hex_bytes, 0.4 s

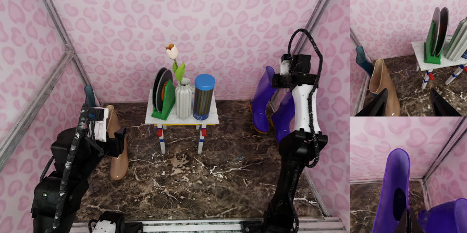R 491 600 717, 11 63 77, 99 -7 -9, 3. L -205 476 346, 18 34 92, 98 0 -20, 63. Camera 892, -2 77 64, 100 2 0

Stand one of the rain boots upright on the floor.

8088087FF7FC814801FFF8008008008008008004FF
